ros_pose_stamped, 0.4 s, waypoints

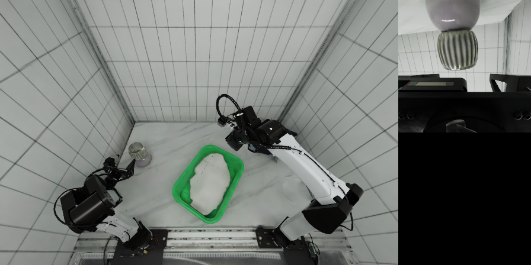R 358 -88 282, 56 24 -79, -67 69 -27, 34. L 332 448 139, 97 -22 -3, 23 97 8, 92. Camera -52 58 800, 65 0 -76, 0 -100 0
right_pose: {position: {x: 0.3579, y: -0.0878, z: 0.2817}, orientation: {x: -0.394, y: 0.861, z: -0.009, w: 0.321}}
right_gripper: {position: 0.0336}
left_pose: {position: {x: 0.3325, y: 0.4485, z: 0.1394}, orientation: {x: 0.110, y: 0.709, z: -0.051, w: 0.695}}
left_gripper: {position: 0.0919}

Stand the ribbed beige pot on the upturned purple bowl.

right_pose: {position: {x: 0.3579, y: -0.0878, z: 0.2819}, orientation: {x: -0.395, y: 0.861, z: -0.009, w: 0.321}}
right_gripper: {position: 0.0341}
left_pose: {position: {x: 0.3190, y: 0.4413, z: 0.1459}, orientation: {x: 0.109, y: 0.719, z: -0.081, w: 0.682}}
left_gripper: {position: 0.0922}
